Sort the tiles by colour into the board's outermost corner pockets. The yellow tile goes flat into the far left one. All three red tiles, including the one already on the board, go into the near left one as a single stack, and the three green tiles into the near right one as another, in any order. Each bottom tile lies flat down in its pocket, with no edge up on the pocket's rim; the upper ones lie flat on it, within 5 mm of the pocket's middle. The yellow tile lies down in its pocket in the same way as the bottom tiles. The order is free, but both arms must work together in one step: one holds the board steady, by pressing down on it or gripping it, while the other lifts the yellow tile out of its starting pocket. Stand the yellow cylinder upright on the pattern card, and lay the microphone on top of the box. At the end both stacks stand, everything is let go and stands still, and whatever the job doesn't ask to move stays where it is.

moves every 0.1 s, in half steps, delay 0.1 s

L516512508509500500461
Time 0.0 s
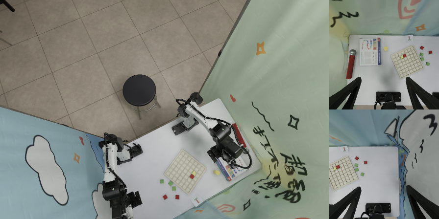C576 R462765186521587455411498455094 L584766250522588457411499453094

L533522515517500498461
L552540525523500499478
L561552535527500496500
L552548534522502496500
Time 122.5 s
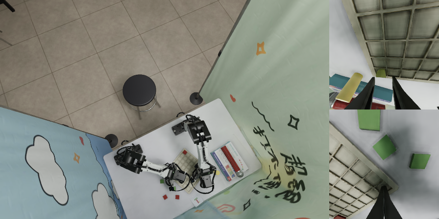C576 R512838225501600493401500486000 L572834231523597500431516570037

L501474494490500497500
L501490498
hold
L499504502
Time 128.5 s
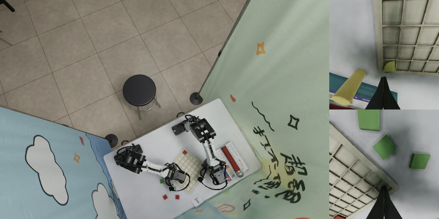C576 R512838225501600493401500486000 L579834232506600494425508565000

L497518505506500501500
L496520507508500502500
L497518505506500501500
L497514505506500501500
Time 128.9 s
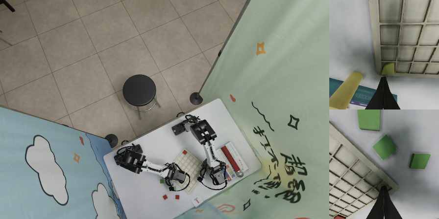C576 R512838225501600493401500486000 L579837233504600497425505566000

L497514505
L497514505506500501500
L500500500500500500500
hold
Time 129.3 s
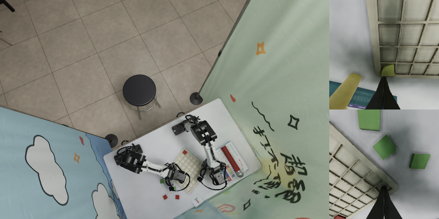C576 R512838225501600493401500486000 L579837233504600498425504566000

hold
hold
hold
L500498500
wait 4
L497498496
L496498495
L494498494
L492498494498500499500
L491498491
L490498490
L491498491
L491498491
L491498491
L491498491
L491498491
L493498492
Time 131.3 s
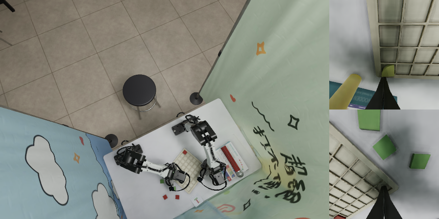C576 R512838225501600493401500486000 L578837233504600497425504566000

L497498496
hold
hold
hold
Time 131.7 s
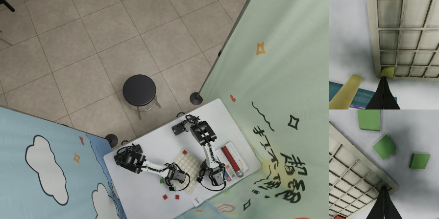C576 R512838225501600493401500486000 L578837232504600497425505566000

R504486497498500495500 L503496504
R509470496497500489500 L504494505498500499500
R512458495495500484500 L506480501493502496500
R516448495492500480500 L508464498488502493500
R504438484489496483540 L510452494484500492500
R491436470487492486540 L510444494482500491500
R467438455484490492532 L508454498488500493500
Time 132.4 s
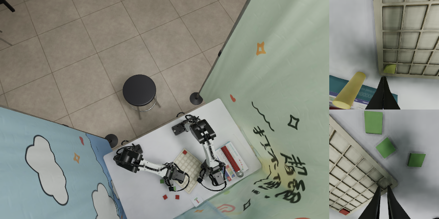C576 R513834225505599491401504485026 L578834231506600493425509565000

R446438440483490498508 L508464502493502496500
R445446446484490501500 L506474506
R444476448483488502500 L505470507491488504500
R442508451482486504500 L504466509487476511500
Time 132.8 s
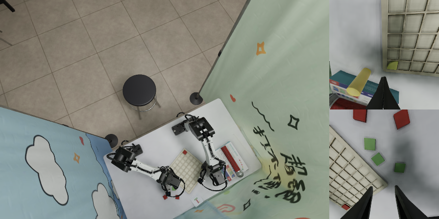C576 R507828217509599487402506483045 L579830229507599489425513565000

R455512460485488503500 L503466511489476512500
R486514463484490496500 L506466514486468513540
R514514465481492488500 L504464514484464517540
R518508471483494489500 L506458514479458518536
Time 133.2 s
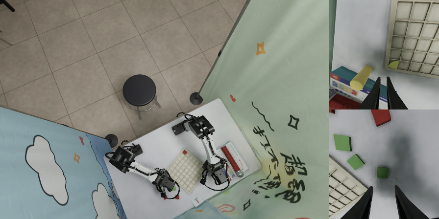C576 R498835215503599487402500479045 L579827229504598483418513555026

R515498472485498490500 L507456517478454520511
R517488473487498491500 L508458520476454519506
R514488473488500493500 L507464522476454519500
R509488478488500496500 L508470523476454519500
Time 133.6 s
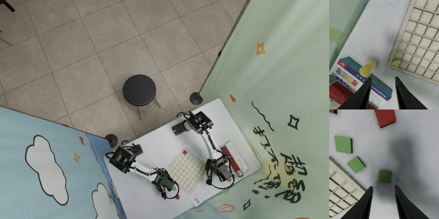C576 R499836214506599485403502477045 L582821230502596472407512535049

R507488479488500496500 L513474518475454516500
R507488479488500496500 L519478510472454515500
R509488480489500494500 L526484507469454511500
R508488481491500495500 L526494502468454508500
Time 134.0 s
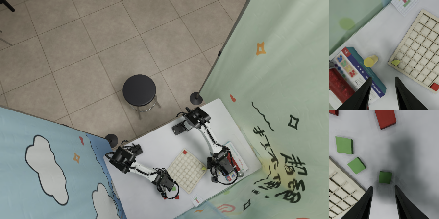C576 R499837214506599484403502477045 L584817233502593463401507513049

R506488480491500495500 L527502496466454505500
R506488480490500497500 L525506491464454504500
R508488481490500497500 L525508486462454500500
R508488481490500497500 L527504483462454496500
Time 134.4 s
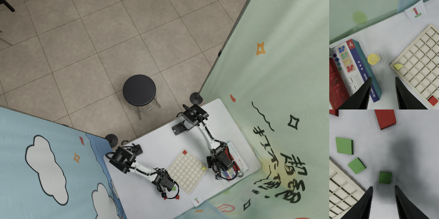C576 R499837214506599484403502477045 L585820234507589454400503490049

R508488481491500495500 L527498483461454493500
R508486481491500495500 L527490483467464489500
R508486481491500495500 L529488484469462486500
R508486481491500495500 L527490483468462483500
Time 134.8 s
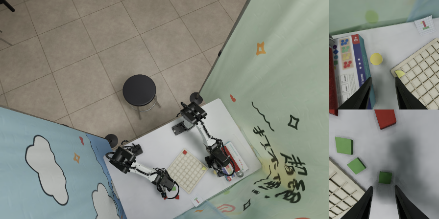C576 R499837214506599484403502477045 L586823233515582446404499471049

R508486481491500495500 L522490489473468486500
R508486481491500495500 L525490491473464483500
R508486481491500495500 L529484488468458479500
R507488486491500495500 L525484491474466481500
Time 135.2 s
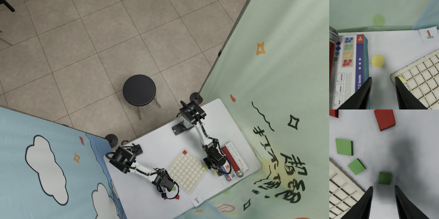C576 R499837213506598484403502477045 L586826232525577441409498458049

R507488490493500496500 L525478495479476484500
R506488492495500497500 L532468494483482484500
R506490494 L526474498487488486500
R506490494 L520480501490490488500
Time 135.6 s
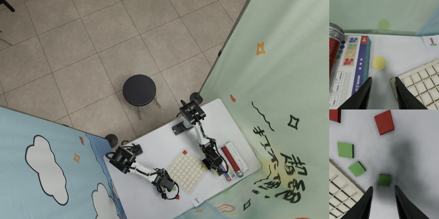C576 R499836212506598482403502477045 L587826231532573440413498451049

R507490495 L517482502490492488500
R507490495 L517482502492492489500
R507490495 L516482504492492489500
R507490495 L516484504492492489500
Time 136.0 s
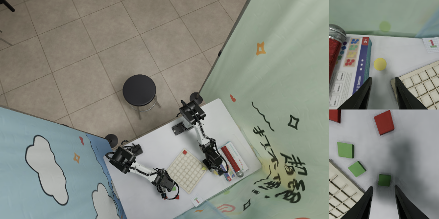C576 R499836212506598482403502477045 L587826230533572439413497450049

R507490495 L516484504492494489500
R507490495 L516484504492494489500
R506490497 L515484506492494489500
R506490497 L515484506492494489500
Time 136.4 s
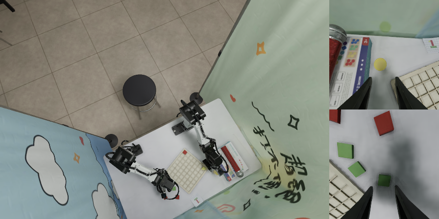C576 R499836212506598481403501477045 L588825230533572439414497450049

R506490497 L513484505492494489500
R506490497 L515486506494494490500
R506490497 L515486506494494490500
R506490497 L515486506494494490500
R506492497 L515486506494494490500
R505494498 L513486505494494490500
L513488505494494490500
L510490503496496491500
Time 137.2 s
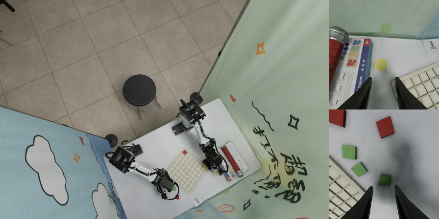C576 R500835212507598480403502477045 L588825230535571438414498449049

L510494503497496494500
L508494502498496495500
L508494502
L507496504
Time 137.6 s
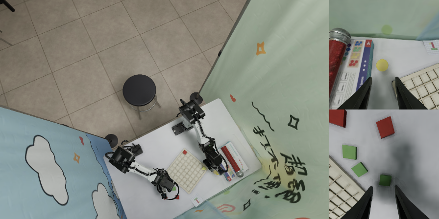C576 R500835212507598480403502477045 L589824230536570438414499448049

L505494503
L505496503
L513504489
L522514475
L527526467
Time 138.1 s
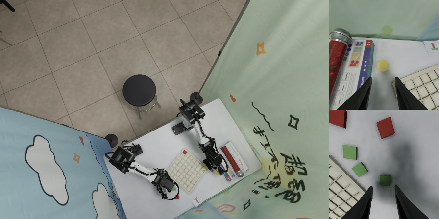C576 R500835212507598480403502477045 L589824230537569438415499448049

L530530460
L531512458494498494500
L531496458490498493500
L527486467490498493500
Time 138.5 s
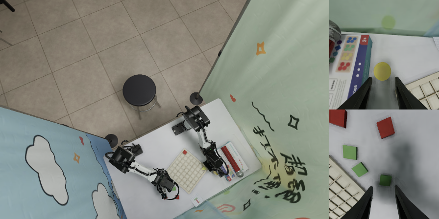C576 R500835211507598480403502477045 L591832227535572441415499448049

L523486474492498494500
L519486481494498494471
L516488483494498494471
L515490485496498495483
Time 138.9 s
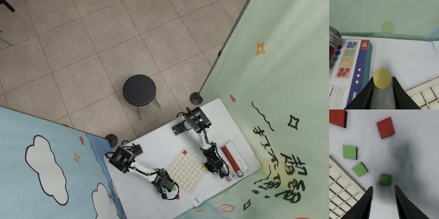C576 R500835211507598480403502477045 L592831225537570439415499448032

L514492487497498496493
L514494487497498496493
L514494487497498496493
L515476485492498494490
L517456482487498491490
L517442482483498489490
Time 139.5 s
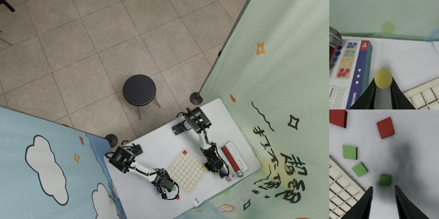C576 R500835211507598480403502477045 L592831225537570439415499448028

L519430481481498485490
L500434462483506489490
L481450447489516492490
L461460429492522494490
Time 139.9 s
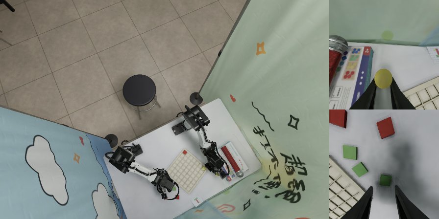C576 R500835211507598480403502477045 L592826223538566435414499449028

L448468423496524495490
L451484434501520498490
L450496437504518500490
L449500439506516501490
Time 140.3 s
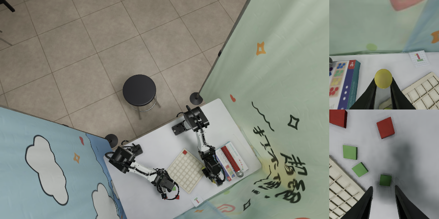C576 R500835211507598480403502477045 L584820212531562428408499460028

L450500440506516501490
L451498435504514500490
L451502435504514500490
L453504439504514500490
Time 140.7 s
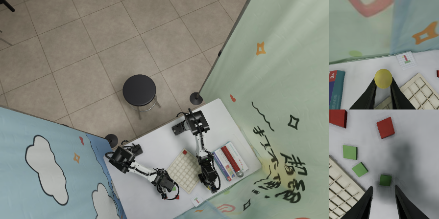C576 R500835211507598480403502477045 L575819202523563426405499470028

L449506439506514501490
L450508437507514499490
L450508440505514498490
L456514447505514498490
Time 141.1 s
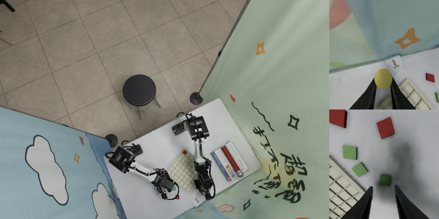C576 R500835211507598480403502477046 L566819192516564425402499479028

L466520457507512499490
L473520461505512498490
L475518466505512498490
L477514474503510499490
